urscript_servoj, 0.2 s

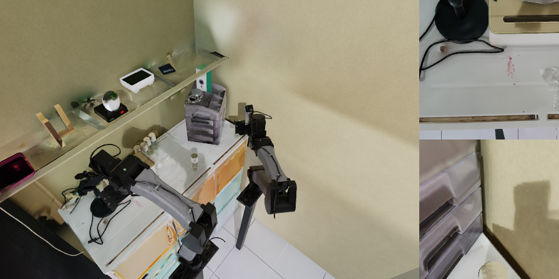R joints -43 29 25 -11 -8 -3, 219 -385 172, 79 -55 -27, -57 -82 0, 78. L joints 12 77 98 -84 7 11, 276 262 253, 46 -2 -89, -2 -100 2, 92. Camera -212 374 946, 45 -52 -73, -76 -65 0
servoj([-0.7520, 0.5122, 0.4348, -0.1844, -0.1326, -0.0449]) # right
rq_move(39) # right
servoj([0.2113, 1.3399, 1.7136, -1.4664, 0.1301, 0.2006]) # left
rq_move(0) # left

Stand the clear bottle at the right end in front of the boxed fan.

servoj([-0.7150, 0.4852, 0.3459, -0.1380, -0.0400, -0.0145]) # right
